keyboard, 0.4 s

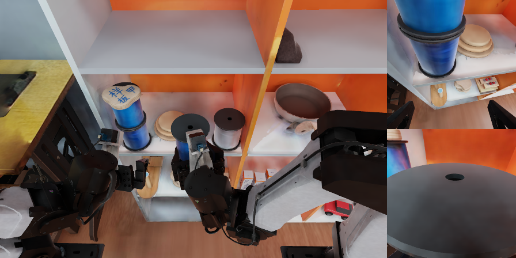R -6 458 329, -25 15 96, 97 -2 26, 75. L -177 510 329, 21 51 84, 98 -8 -20, 94. Camera 862, -1 76 65, 100 1 0

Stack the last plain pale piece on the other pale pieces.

R> a22 f12 w30 q3 x41 L> a26 r35 w1 k2 e1 j1
